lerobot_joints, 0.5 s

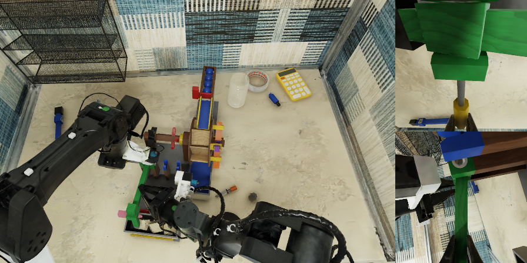R joints 63 108 35 66 12 104, 244 95 118, 62 77 -14, -26 3 -97, 14. L joints -27 111 93 -73 -16 72, 346 183 106, 9 26 -96, -98 17 -5, 13. Camera 19 -46 827, 49 -2 -87, -5 -100 -1
{"right_j1.pos": 63.0, "right_j2.pos": 108.1, "right_j3.pos": 34.9, "right_j4.pos": 65.7, "right_j5.pos": 11.7, "right_j6.pos": 103.9, "right_grip.pos": 15, "left_j1.pos": -27.2, "left_j2.pos": 111.4, "left_j3.pos": 93.2, "left_j4.pos": -73.2, "left_j5.pos": -16.2, "left_j6.pos": 71.7, "left_grip.pos": 14}

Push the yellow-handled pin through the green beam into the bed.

{"right_j1.pos": 63.0, "right_j2.pos": 108.1, "right_j3.pos": 34.9, "right_j4.pos": 65.7, "right_j5.pos": 11.6, "right_j6.pos": 103.9, "right_grip.pos": 0, "left_j1.pos": -27.6, "left_j2.pos": 111.5, "left_j3.pos": 93.5, "left_j4.pos": -73.2, "left_j5.pos": -16.1, "left_j6.pos": 71.5, "left_grip.pos": 0}
